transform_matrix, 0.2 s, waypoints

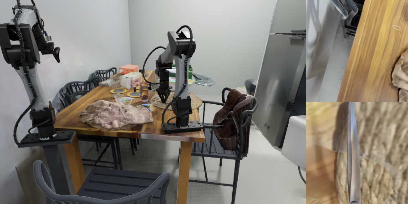R 269 -276 47, 1 -1 -100, 75 -66 2, 12. L 271 347 314, 46 -1 -89, 0 -100 2, 93. Camera -727 -57 451, 92 -14 -37, -15 -99 0
right matrix: 0.660 0.751 0.008 0.269 0.752 -0.660 -0.015 -0.276 -0.006 0.015 -1.000 0.047; gripper: 0.012
left matrix: 0.887 -0.001 0.463 0.271 0.006 -1.000 -0.014 0.347 0.463 0.015 -0.886 0.314; gripper: 0.093

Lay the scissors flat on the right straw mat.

right matrix: 0.692 0.722 -0.012 0.286 0.722 -0.692 -0.006 -0.299 -0.013 -0.005 -1.000 0.036; gripper: 0.006
left matrix: 0.887 -0.001 0.463 0.270 0.006 -1.000 -0.014 0.347 0.463 0.016 -0.886 0.314
